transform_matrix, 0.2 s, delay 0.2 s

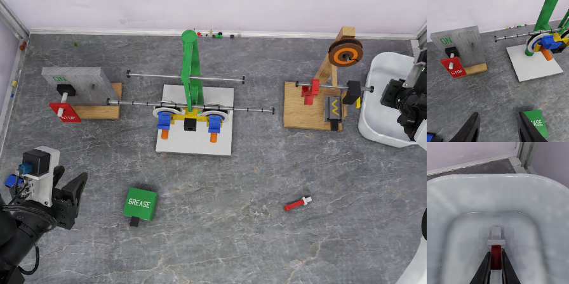R 579 -468 42, 71 -23 -66, -30 -95 1, 9. L 281 271 214, 81 -22 -54, -26 -97 0, 42. Camera 142 2 817, 33 1 -94, 3 -100 0
right matrix: 0.635 -0.300 0.712 0.579 -0.195 -0.954 -0.229 -0.468 0.748 0.007 -0.664 0.042; gripper: 0.009
left matrix: 0.521 -0.259 0.813 0.281 -0.138 -0.966 -0.219 0.271 0.842 0.002 -0.539 0.214; gripper: 0.042

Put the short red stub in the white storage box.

right matrix: 0.629 -0.267 0.730 0.587 -0.175 -0.964 -0.202 -0.463 0.757 0.000 -0.653 0.022; gripper: 0.003
left matrix: 0.522 -0.259 0.813 0.281 -0.138 -0.966 -0.219 0.271 0.842 0.002 -0.540 0.214
